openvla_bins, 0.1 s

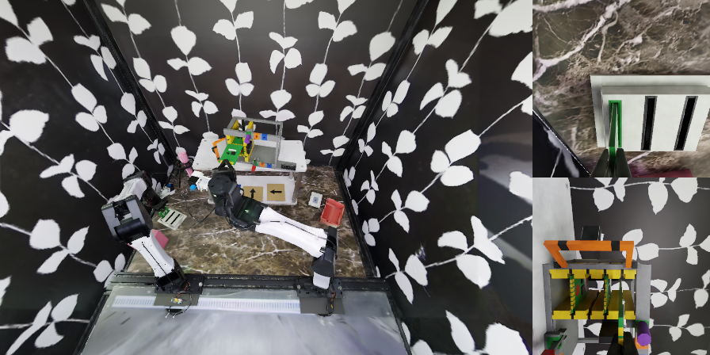R -141 -50 615, -13 -76 63, 3 -64 -77, 3. L -550 170 934, -2 63 78, 91 33 -24, 3. Camera 908, 2 -64 -77

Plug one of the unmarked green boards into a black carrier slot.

128 128 128 128 128 128 0 128 128 128 128 128 128 0
